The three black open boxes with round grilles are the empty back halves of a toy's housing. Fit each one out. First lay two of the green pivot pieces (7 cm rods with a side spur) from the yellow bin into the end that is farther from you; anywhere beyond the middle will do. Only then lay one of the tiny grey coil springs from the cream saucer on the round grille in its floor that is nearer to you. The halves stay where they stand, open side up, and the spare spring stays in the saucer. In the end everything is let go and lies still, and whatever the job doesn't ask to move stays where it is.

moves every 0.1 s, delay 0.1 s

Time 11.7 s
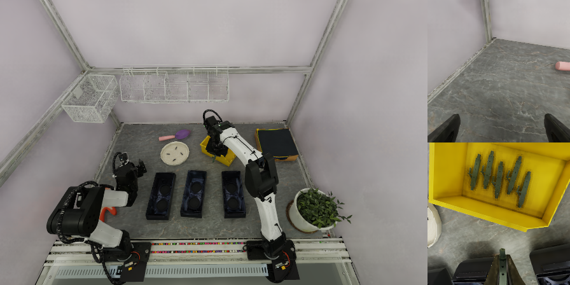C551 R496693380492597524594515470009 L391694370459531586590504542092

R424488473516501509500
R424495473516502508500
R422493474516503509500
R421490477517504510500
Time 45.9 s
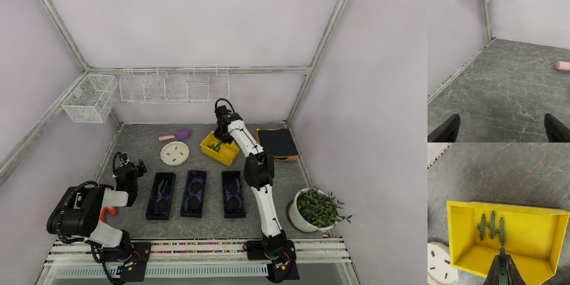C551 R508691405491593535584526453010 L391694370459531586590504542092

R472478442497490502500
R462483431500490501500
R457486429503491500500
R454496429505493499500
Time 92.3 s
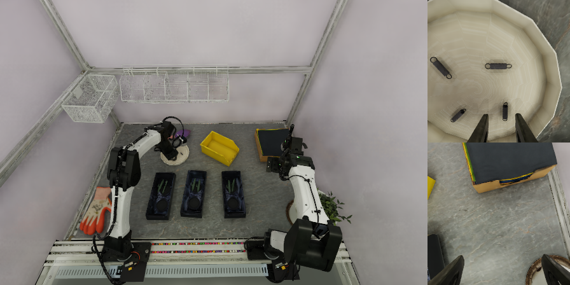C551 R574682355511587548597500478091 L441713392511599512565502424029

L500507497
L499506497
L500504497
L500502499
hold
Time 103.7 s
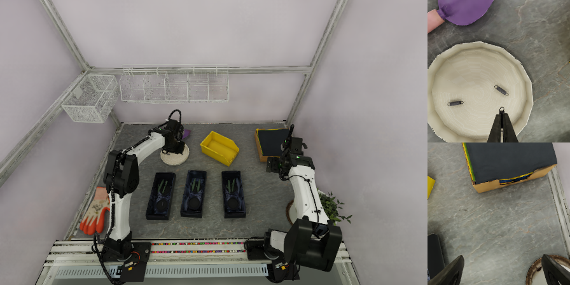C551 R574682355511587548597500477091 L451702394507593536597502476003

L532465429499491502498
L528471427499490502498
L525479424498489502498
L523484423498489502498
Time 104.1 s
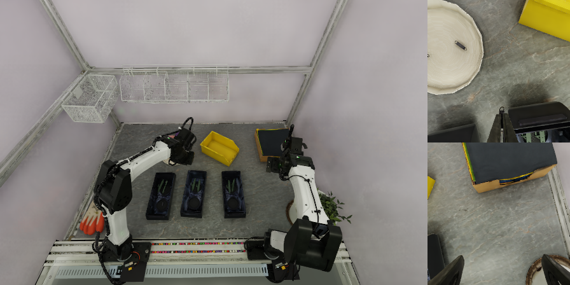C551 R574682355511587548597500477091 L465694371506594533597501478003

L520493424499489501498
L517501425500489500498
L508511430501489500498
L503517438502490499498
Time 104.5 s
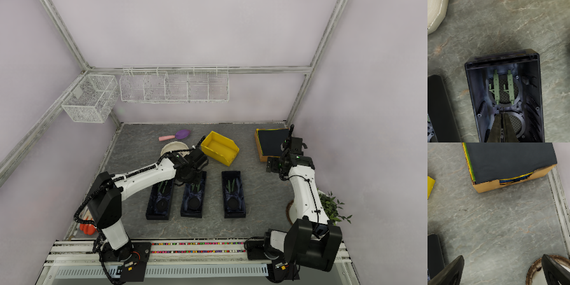C551 R574682355511587548597500477091 L475695345504596529598502481003

L499518456504490498498
L499517471505491497498
L500518487505492498498
L500520495505494500498
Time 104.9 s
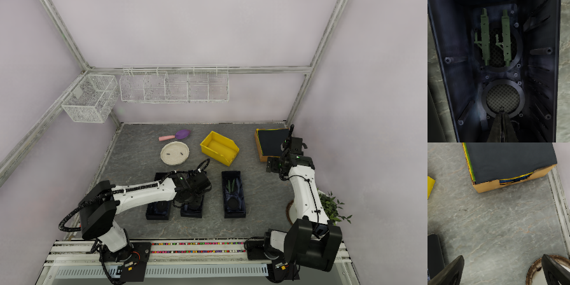C551 R574682355511587548597500477091 L474705328501597526599503485003

L501517501505496500498
L501516502504497501498
L500514503503498501498
L500512503502499501498
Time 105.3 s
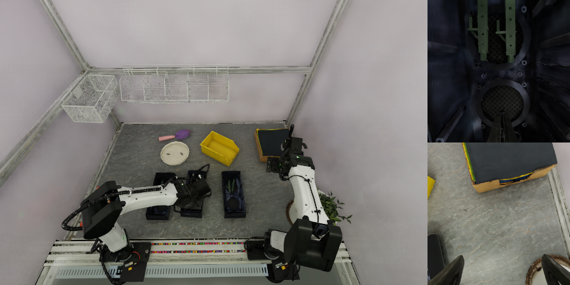C551 R574682355511587548597500477091 L474711326502596527599501488003

L499507503
L498504502
L498501501
L497501500
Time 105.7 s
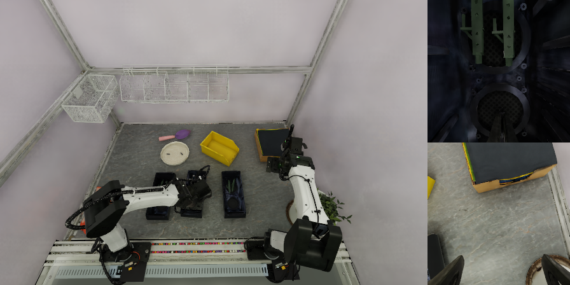C551 R574682355511587548597500477091 L475713327503596528599500488003

L496501500
L496501500
L496501500
L496500500
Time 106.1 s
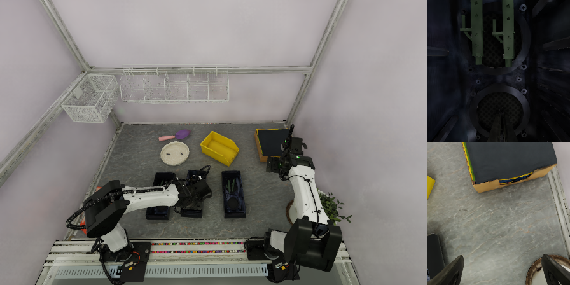C551 R574682355511587548597500477091 L475713327503596528599501488003

L497500500
L498500499
hold
hold
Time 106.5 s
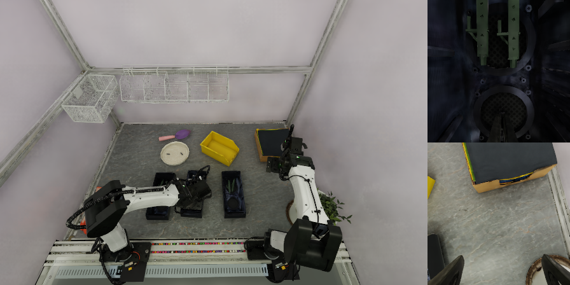C551 R574682355511587548597500477091 L474713327501596529599503489003

hold
hold
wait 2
L501497501500500499518
L502494503500500499518
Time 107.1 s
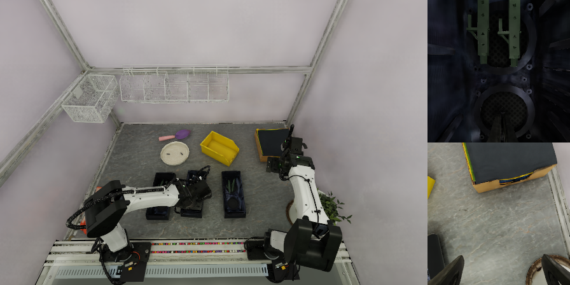C551 R574682355511587548597500477091 L474713327501596529599503489004

L503478505501499498514
L504461507502498496500
L505450519501494497500
L503445530500490498500
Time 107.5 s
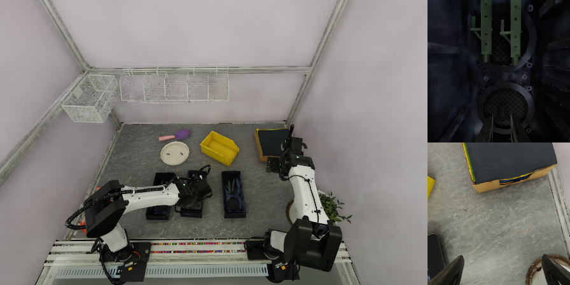C551 R574682355511587548597500477091 L474710327499596528599504489019

L496447550499483499509
L486455564498478500509
L475473573497475501505
L469483575497474500500
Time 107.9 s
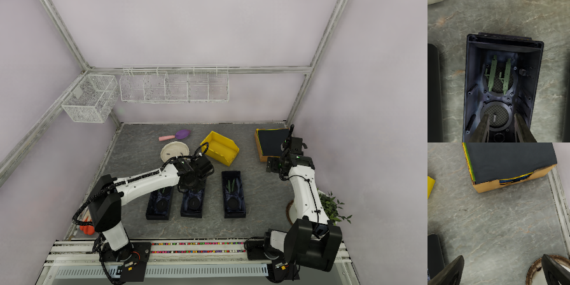C551 R574682355511587548597500477091 L475693345498595531600500507028

L466496576499474498500
L467504578501475497500
L467514579503475496500
L468519580505475495500
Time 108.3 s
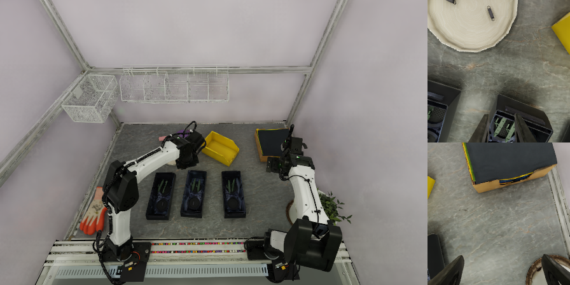C551 R574682355511587548597500477091 L465693371490595528594500535028

L470524576506476495500
L472526573507477495500
L480526559507482496500
L485525545507487497500
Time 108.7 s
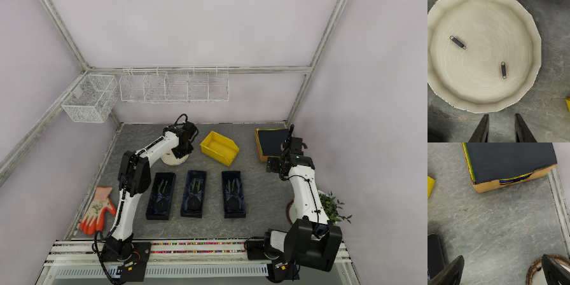C551 R574682355511587548597500477091 L454705393485595527582497557028

L494522523505493498500
L500518512504497498500
L503509508504499498500
L500505507503499499500
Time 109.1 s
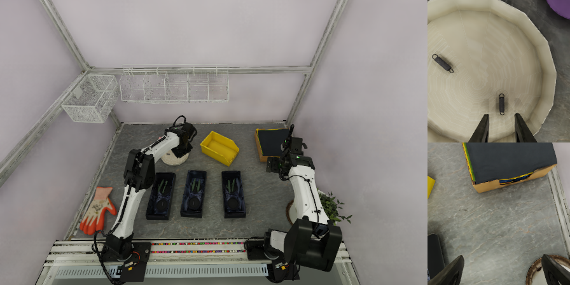C551 R574682355511587548597500477091 L452713399483595527577496564028

L499501507503499499500
L499500507
L499500506
L498501505
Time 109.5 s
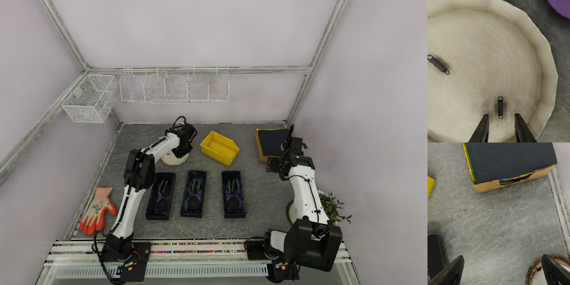C551 R574682355511587548597500477091 L452714399484595528577494564028

L498501504
L499501502
hold
hold
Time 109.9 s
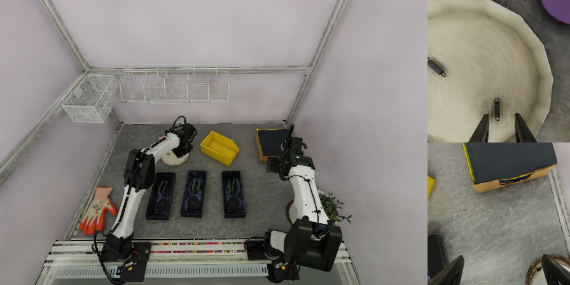C551 R574682355511587548597500477091 L452714400484594530577493564028

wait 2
L498495501500501499500
L496489502502502499500
L497493501502502499493
L497496500502501499493
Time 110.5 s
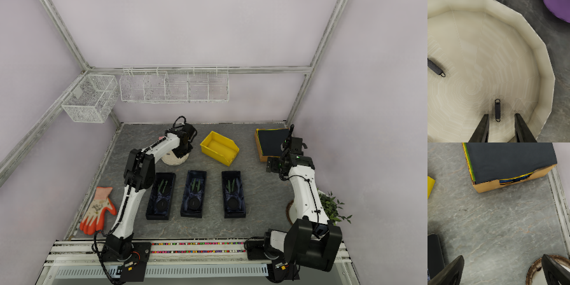C551 R574682355511587548597500477091 L452715400484594529577494564027

L499494501502501498474
L500495502502501498478
L501495502501501497493
L501496501
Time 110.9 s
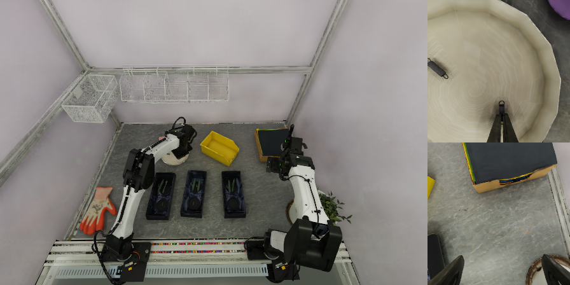C551 R574682355511587548597500477091 L451715400483594530577493563003

L500488502
L500479503
L505467500500502498498
L510455499501503497498
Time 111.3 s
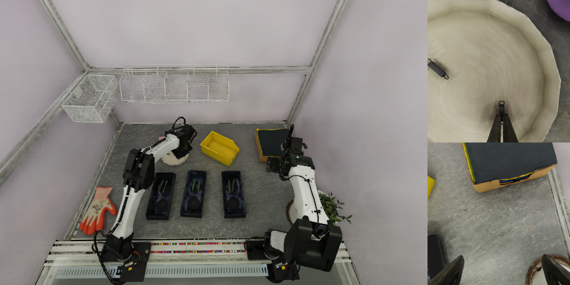C551 R574682355511587548597500477091 L451714400483594530577494564003

L522455483500506497498
L531459467498508497498
L548456450498513497498
L561450442499515497498
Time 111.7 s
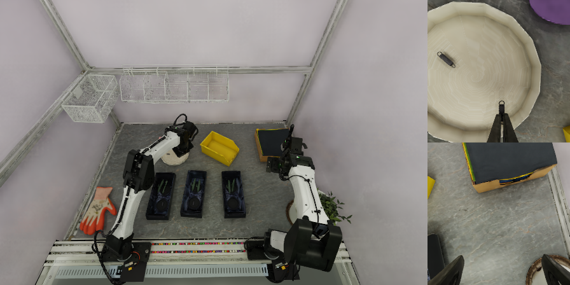C551 R574682355511587548597500477091 L456708396483594530579495561003

L567447441501516496498
L566449442502515495498
L562455442501515495498
L559457442501514496498
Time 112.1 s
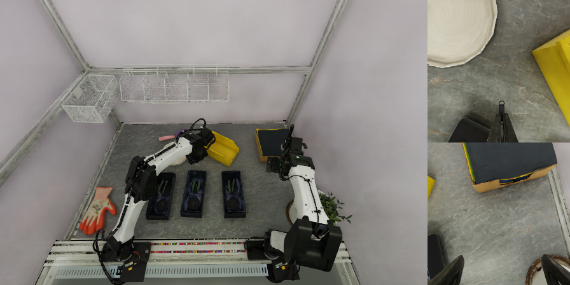C551 R574682355511587548597500477091 L478698378490594531589495544003

L559465442500514496498
L561473441500514497498
L559481438499515498498
L557489437498515499498
